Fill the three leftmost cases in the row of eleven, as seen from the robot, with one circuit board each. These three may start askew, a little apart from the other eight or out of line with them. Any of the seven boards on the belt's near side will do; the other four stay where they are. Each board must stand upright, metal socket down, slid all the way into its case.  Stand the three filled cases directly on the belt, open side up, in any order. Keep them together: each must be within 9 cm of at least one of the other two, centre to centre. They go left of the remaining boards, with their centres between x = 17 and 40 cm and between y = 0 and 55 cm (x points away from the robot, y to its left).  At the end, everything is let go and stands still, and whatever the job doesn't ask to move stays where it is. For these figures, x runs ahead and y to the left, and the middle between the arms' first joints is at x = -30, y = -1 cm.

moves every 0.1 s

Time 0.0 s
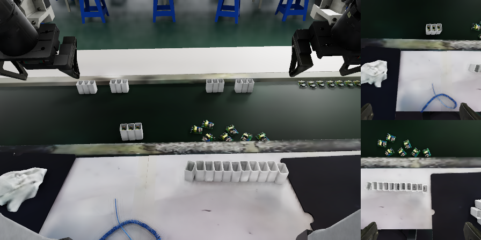C540 R564554350500589545600499502093 L441553347498589546600501503093

R499505504499499500462 L502503500501502499469
R498510507498499500462 L505505501501504499469
R496518514497498500480 L511512502503509497484
R495523520497497499500 L516513504505514496500
R493527525497496499500 L522517506508520494500
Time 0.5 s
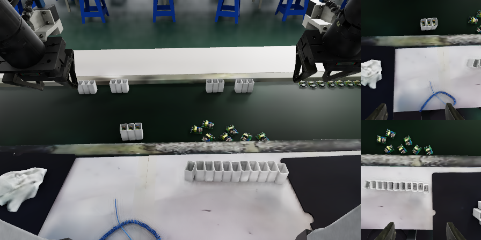C540 R563560353499591541600500504056 L444559346504590544600497496063

R493528528497496498500 L526518509510524493500
R493530530497496498500 L528520511512526492500
R492532532497496498500 L528519512513526491500
R495522523499497498500 L521508512512520494500
R495522524499497498500 L521507512512520494500
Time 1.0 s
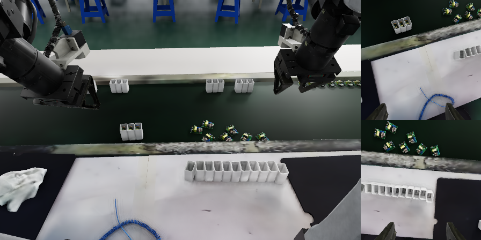C540 R560572362497594534599499510056 L452570348524586545595489470063

R494524525499497498500 L524509511513522493500
R494520521499497499500 L520509508510518494500
R493526522497496499500 L522511507510520493500
R493527524497496499500 L524511509512522492500
R494521520498497499500 L521511507509518493500
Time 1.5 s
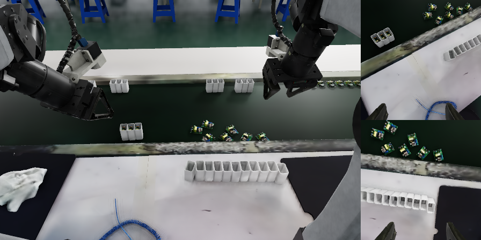C540 R557582370496595530599499514056 L458577349540580544585485450063

R493524522497496498500 L523514507509520493500
R493525524497495498500 L525515509510522492500
R494519520498496498500 L521512507508518493500
R493521524498495498500 L524515506508520492500
R492520527499494498500 L526515506510522491500
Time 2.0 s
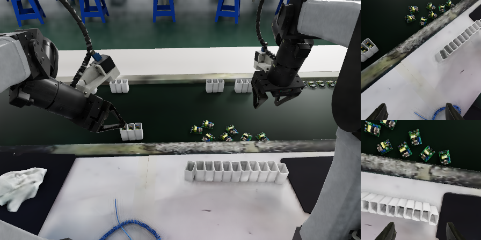C540 R555592375496597523599500517056 L464584351552576540574483435063

R493514524500495498500 L523512504508518492500
R492520525499494498500 L524515504508520492500
R492522525498494498500 L526515505510522491500
R494515523499495498500 L522512503508518492500
R493520524498495498500 L524516502508519491500
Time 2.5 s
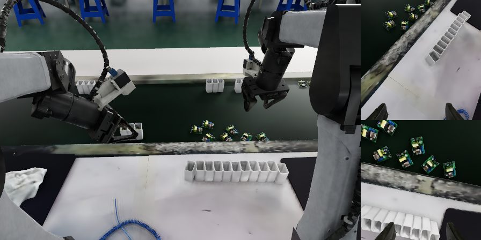C540 R553603384496598519597500522056 L471593353566569530555482419063

R492523524497494498500 L526515502509521490500
R493517520499495499500 L523512502508518491500
R492523521497494499500 L524515500507520490500
R491524522496494498500 L525515500508521489500
R492518520497494498500 L521511500507517490500
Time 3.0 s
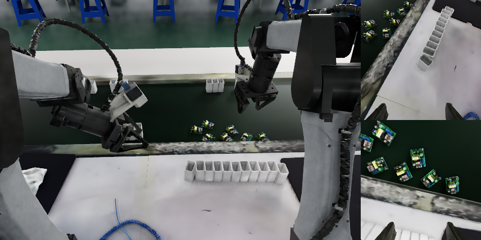C540 R551612394496599516596499527056 L478602353576563517534483408063

R491524517495494498500 L523511502508519490500
R491527516494494498500 L524509505510521489500
R493520515496495499500 L521506504508517490500
R492525514494494499500 L522510502507518489500
R492527513493494499500 L524511499507520489500
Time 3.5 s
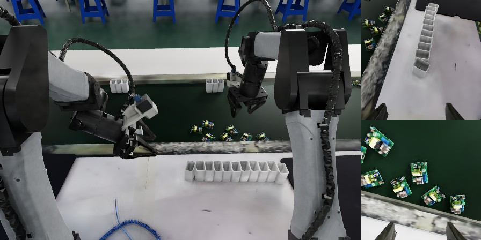C540 R548621401496599512595500531056 L485610356582557504512489401063

R491530520494494498500 L528516501507523487500
R490533515493494498500 L529520498506524487500
R492525504493495498500 L521510495504518489500
R494518499494495499500 L518506495503514490500
R496512498495496499500 L516503494502511491500
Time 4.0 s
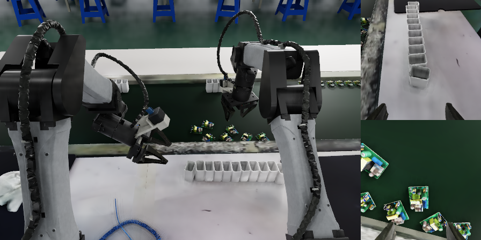C540 R546631408497600508594500535056 L492619357585551487486498401063

R497511502496497499500 L517505495500510491500
R497512500496497499500 L514504493498508492500
R497513496495497499500 L512502493497506493500
R497512494495497499500 L510500494497504494500
R497509497496498499500 L510500494496503494500
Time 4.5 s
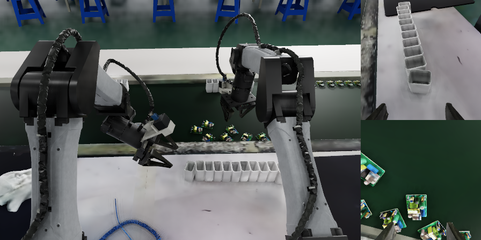C540 R546634410497600508593500536056 L496623357585549481477503403063

R497509498497498499500 L510501494495502494500
R497509497497498499500 L510501494495502494500
R497510496496498499500 L509500494495501495500
R496511496496498499500 L509500495495500495500
R496510496496498499500 L508498495495499495500
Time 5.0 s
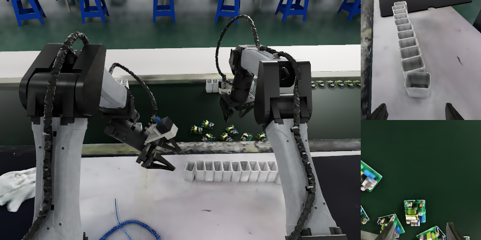C540 R546635412497600508593500536056 L498625357585548478474503404063

R497508494496498499500 L506498496495499496500
R497506494497498499500 L505498495495499496500
R497505495497498499500 L505498494494499496500
R497505494497498499500 L505498494494499496500
R497505494497498499500 L505498494494499496500
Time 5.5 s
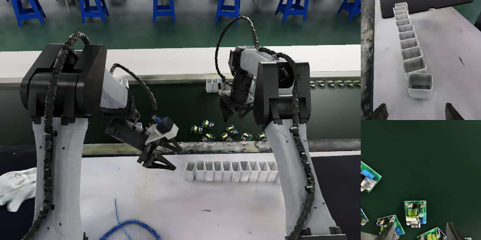C540 R546636411497600507593500537056 L498625357586547479474504404063

R497504495497498500500 L504498494494499497500
R498504495497498500500 L502498495495499498500
R500503497 L501498496496499499500
L500499497
L499500497
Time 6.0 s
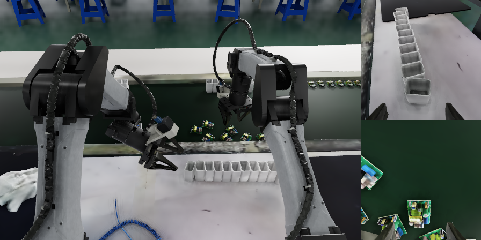C540 R545638410497600504592501538056 L499625356587543478475501403063

R500498501 L499500498
hold
hold
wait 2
R500504501 L503507500
R499509502502500500500 L506514500501501501500
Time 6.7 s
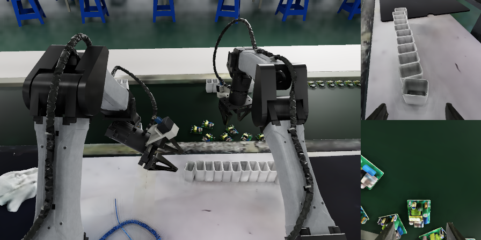C540 R545637410497600504592501539056 L499625355587543477475499403063

R498514502 L510520499
R497514501 L511522500502502502500
R497507506504500501500 L510519502503502502500
R496506506504500501500 L509515505504501501500
R497504504 L507513505505501501500
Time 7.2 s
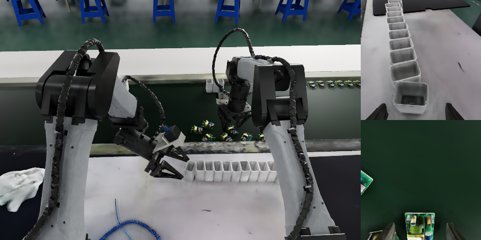C540 R545644409497600503592501539056 L503631354586544475473497404063

R497500505503500500500 L505511505504500501500
R497499505503500500493 L505510504504500501494
R497500503502500500493 L506509503503500501494
R498501502 L508508502503500501500
R498502501 L508507502503501501500
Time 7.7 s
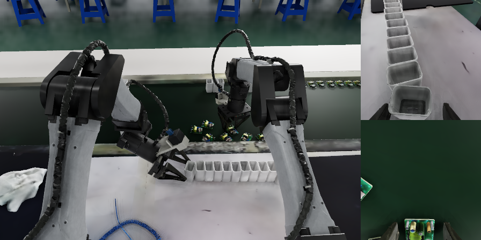C540 R544645410497600505592501539050 L505634353586544475473497404057

R498502500 L505506503503500501500
R498502500 L503504505504500500500
R498502499 L501504505504500500500
R498501500 L501503505504500500500
L501502505503500500500
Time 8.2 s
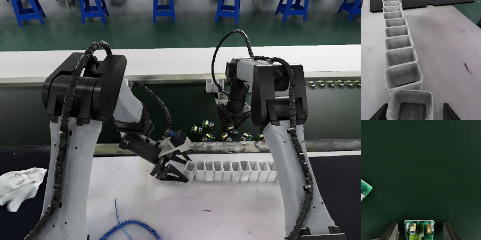C540 R544645410497600506592500539050 L506635353586545475473498404057

L501502504503500500500
L500502504
L500501503
hold
hold
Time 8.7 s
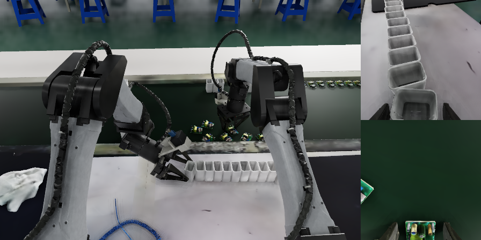C540 R544645410497600506592500539050 L506635354586545476473500404057

hold
hold
R500502499500500501474 L500501500500500501472
R500503499500500501474 L500501500500500501472
R500503498499500501486 L500501500500501501485
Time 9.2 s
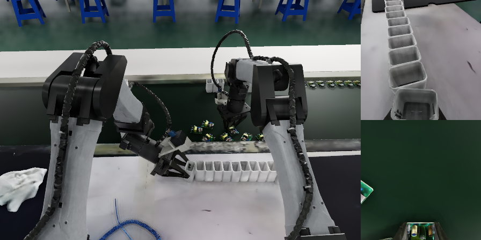C540 R544645411498600507592500539029 L506635354586545476473500404036

R500503498499500501495 L500500500500501501494
R500502498499500501495 L500500500500500501494
R500503498499500501495 L500500500500500501494
R500496500500500501505 L498497500500500501504
R500490501501500501500 L497493501
R499478504504500501500 L494484502
R499465508507500502500 L491476504
R496451508510499504500 L491469508501499498500
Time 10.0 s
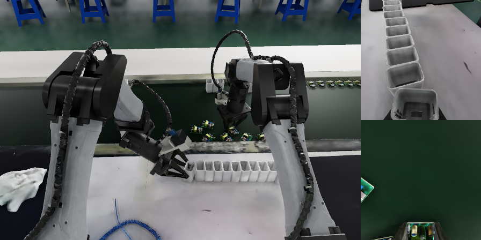C540 R544644410497600507592500539030 L506634353585546474473497404035

R493437511513498506500 L490464513502498496500
R494439513513498506500 L491467512503498496500
R489438510515496510500 L494469515502497494500
R486443502514493514500 L496471517501496492500
R488456499511494512500 L498474516501496492500
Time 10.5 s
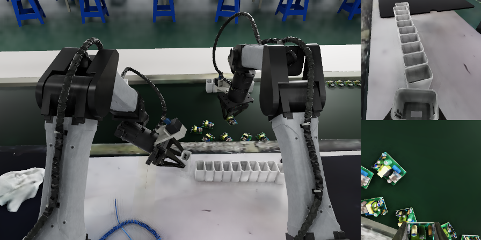C540 R540630408488598515591505542030 L503628359586545476474498403035

R484451501514492515500 L498477518500495491500
R482448500515490518500 L498480518498494490500
R486455499513491515500 L499483515498495491500
R485448501515491517500 L498485517497494490500
R482445499516490519500 L498485518497494490500
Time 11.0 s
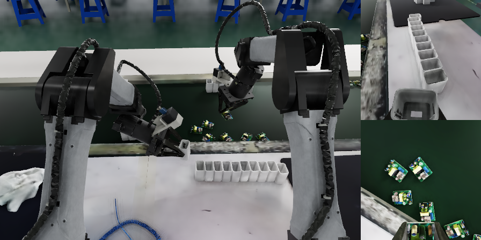C540 R535621404472594521586515549030 L503624364589540480478500402035

R484453498513491516500 L499486516497495491500
R482448497514490518500 L498485517497494490500
R480445496516489520500 L498484519496493489500
R484453495513491516500 L497486516497494490500
R483449494515490518500 L497485519496493490500
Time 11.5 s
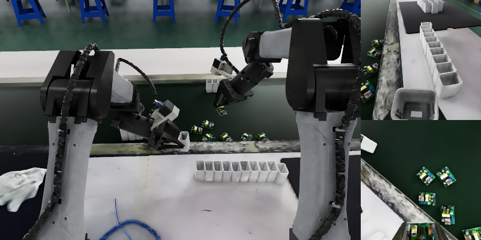C540 R528609399450583524576529558030 L503622371593532484483501401035

R480447493516489520500 L497483520496493489500
R477449487517488523500 L497483523496493489500
R476449486518487525500 L497483522496493489500
R475453486519487526500 L497485517496494490500
R474457487519486526500 L497486512496495492500
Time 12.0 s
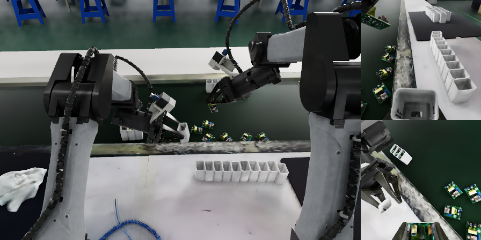C540 R521601392430567525562539568030 L503619377596526488488500401035

R474459487520486526500 L497488509497496493500
R475459487521486526500 L497490506497496494500
R475459487521487526500 L497491505497497495500
R475458487521487526500 L496492505498497495500
R474462491520489524500 L496493504499497496500
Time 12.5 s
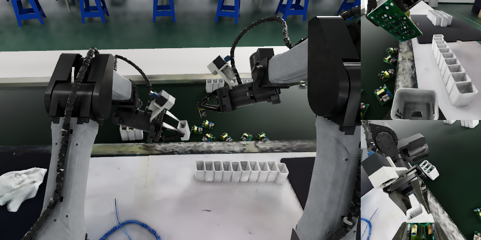C540 R512597383411539522540546580030 L503618378597523489489498401035

R471467494518490521500 L496493504499497496500
R471474499516491515500 L497494504499498496500
R475477504514493511500 L499495502500499497500
R482482507512496508500 L500497501
R488489506508498506500
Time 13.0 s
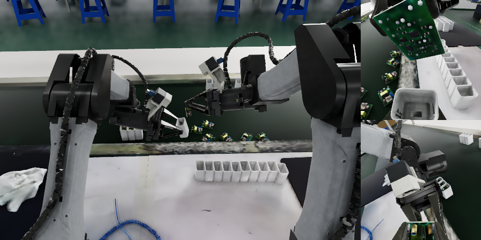C540 R503595381405524520528541587030 L502616379598519491492497400035

R491495505506498504500
R492497505505498503500
R493498505504498503500
R493500504503498502500
R494500504503499502500
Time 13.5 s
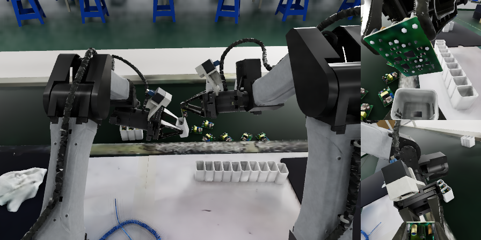C540 R501597382404522519527540587030 L502616380598519491491498400035

R495500503503499502500
R496499503503499501500
R497498504504499501500
R498496504504499501500
R498496505504499501500
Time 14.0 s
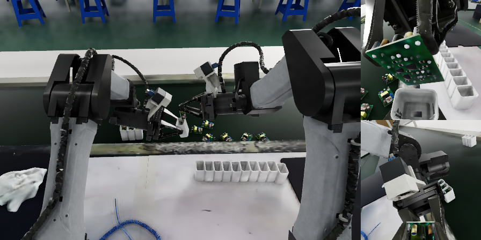C540 R500598382404521519526540588030 L502616380598519491491498400035

R498496504503499501500
R498496504
R499495504
R499494503
R499494503
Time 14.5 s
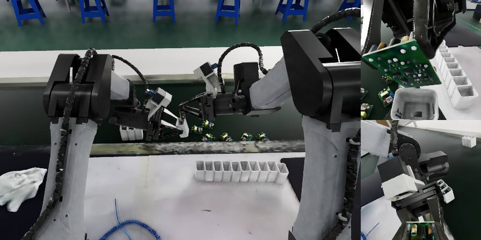C540 R499598382404521519526539588030 L502616380598519491491498400035

R499494502
R499496501
hold
hold
hold
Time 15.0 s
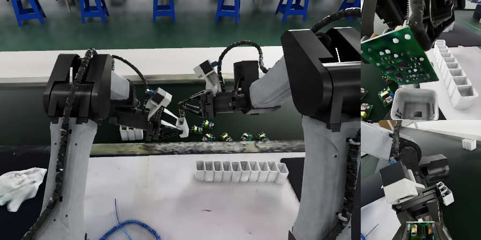C540 R499597383404520519525538589030 L502616380598519491491498400035

R499500500
R498501500
R495502500
R493503500501500499500
R494505500
R496508501
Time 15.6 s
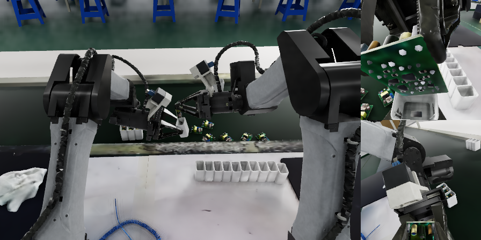C540 R497597382403520517523538590030 L502616380598519491491498400035

R500510503
R502513503
R503513503
R503513503
R504513502
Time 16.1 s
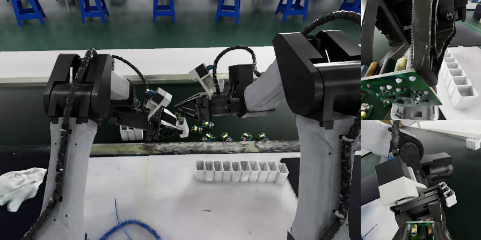C540 R496599382403519516523537590030 L502616380598519491491498400035

R504510501
R504508501
R504506501
R504507501
R504507501
R504507500
R504507500
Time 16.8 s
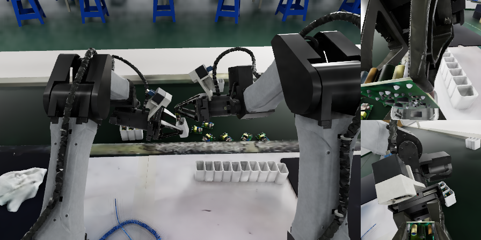C540 R496600382403520517523537590030 L502616379598519491491498400035

R503506500
R502504500
R501502500
hold
hold
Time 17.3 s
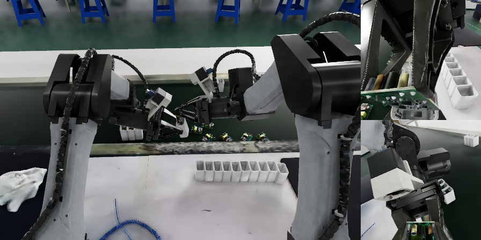C540 R497602382404521518525538589030 L502616379598519491491498400035

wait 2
R500500501
R501500501501500500500
R501501502503499500500
R502502503504499500500
R502502503508498499500
R503500504511497499500
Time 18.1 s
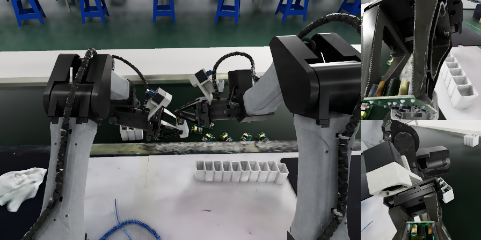C540 R497603382404521518525536590030 L502616379598519491491498400035

R503499503516495498500
R503499502520494498500
R502500502521494497500
R502501501522494497500
R501503500518496497500
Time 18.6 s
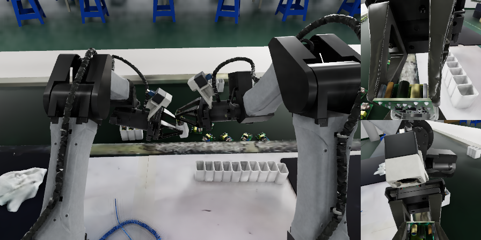C540 R497604381403520514517514598030 L502616380598520491491498400035

R501504500514497498500
R501504500510498498500
R501506499507499498500
R501508498505500499500
R501508499
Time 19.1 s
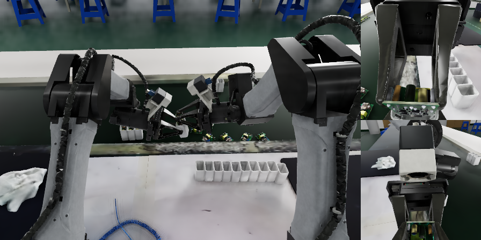C540 R497606380403520514515503599030 L502616380598520491491498400035

R501507499
R500504500
R500502499
R500502499
R500502499
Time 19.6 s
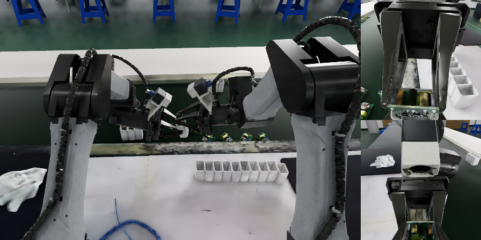C540 R497607380403519515515501599030 L502616380598520491491498400035

R500502499
R501502500
R501502500
R500502499
R500502499
R500502500
R500502500
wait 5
R500501500499500500516
R500501500499500500516
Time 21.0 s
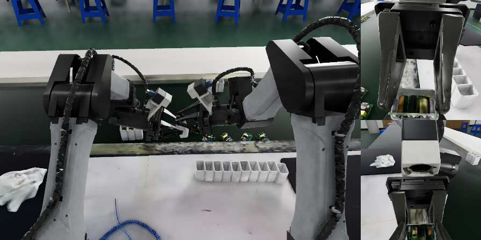C540 R497608380403520515515502599039 L502616380598519491491497400035

R500501500499500500511
R500496500
R500494501
R500494501
R501492501
R502490500
R507486500 L495502505500498502500
R512481499 L491504511500495503500
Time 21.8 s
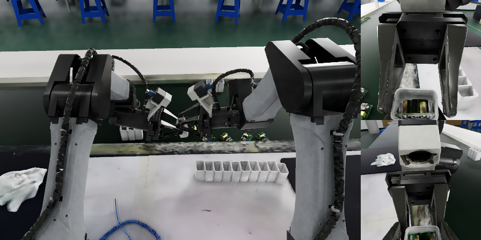C540 R497609379403521514515505599045 L502616380598519491492497400035

R517476499502501500500 L482506523500491504500
R519471498 L474506534502487506500
R516472497502500501500 L473501539504487506500
R513478497500501501500 L471500542504486507500
R511482498498503501500 L472498545505486508500
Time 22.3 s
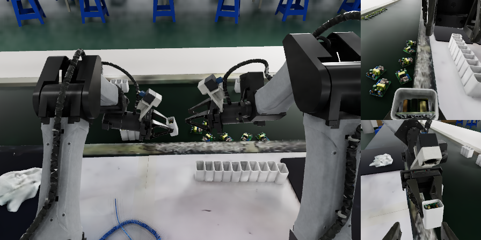C540 R505605380404523518520507598045 L493622388597522504507491401035

R510484499497504500500 L471499546504485509500
R509488500495507500500 L469500547504484509500
R508494502492510499500 L468501548504483509500
R506498503490511498500 L467502550504483509500
R506498506490513498500 L467503551504483510500
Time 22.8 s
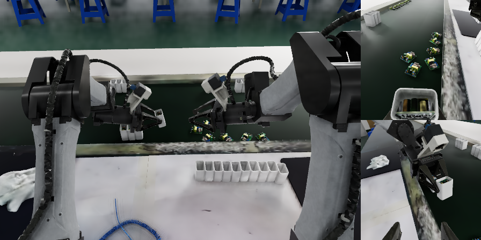C540 R507605379406526523528515595045 L483624400594529519523490403035

R506496508491513498500 L466505553504482510500
R505496508491514498500 L466509551503482510500
R505495509492514498500 L465513550501481509500
R505496509492514497500 L463513550502481509500
R506495509492514497500 L463511551502481509500
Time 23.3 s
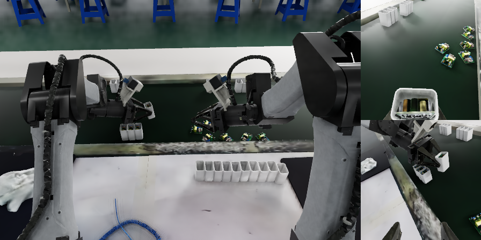C540 R510608382413535535545528585045 L471628416585538537543491410035

R504495508493513498500 L462509551503481509500
R503496506493512498500 L462509551503481509500
R501496504493510499500 L464508548503482509500
R500494504496507499500 L473506536503486507500
R499492502498506499500 L476508530504488507500
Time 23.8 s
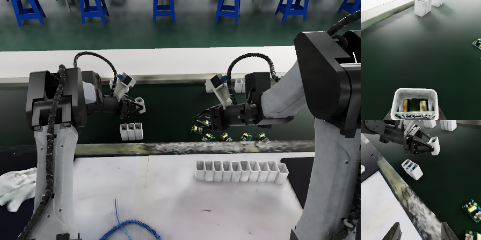C540 R512610384419542542556535575045 L462632428575544549558492419035

R499492501499504499500 L479510527504489506500
R499491501499504500500 L479510528505490506500
R498491501 L480508525505491505500
R498490500 L483506521506493505500
R497490500 L486504518507494505500
